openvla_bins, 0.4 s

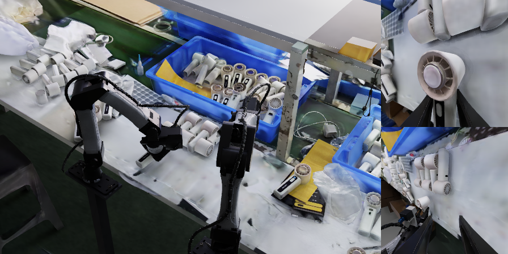R 119 49 1777, -39 27 88, 64 77 5, 50. L -127 89 1861, -1 23 97, 68 71 -16, 40. Camera 1313, 0 -77 -64

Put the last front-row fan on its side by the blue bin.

128 128 128 128 128 128 136 130 80 118 88 158 95 73
